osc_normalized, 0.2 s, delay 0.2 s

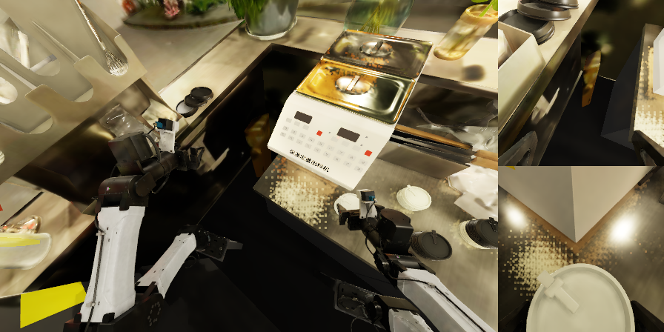R 300 -222 61, 72 29 -63, 37 -93 0, 95. L 275 363 306, 82 3 -57, 4 -100 1, 95. Camera 68 12 728, 39 27 -88, 31 -94 -15

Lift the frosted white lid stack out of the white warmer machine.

[0.000, 0.000, 0.000, 0.000, 0.000, 0.000, -0.78, 0.000, 0.000, 0.000, 0.000, 0.000, 0.000, -1.00]
